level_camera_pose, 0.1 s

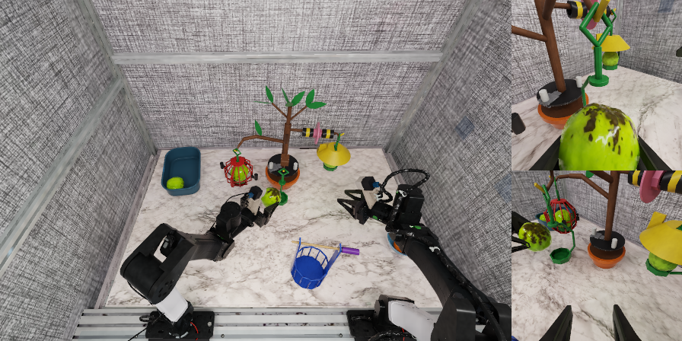R 286 676 451, -68 30 67, 69 -3 72, 39. L 40 712 470, 71 9 69, 70 1 -72, 61. Camera 887, -1 77 64, 100 1 0
R571669363432530567569497572039 L510678367571509569570501428061

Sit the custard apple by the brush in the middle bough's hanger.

R570668362430529565567498574040 L512679368571511569570500428054
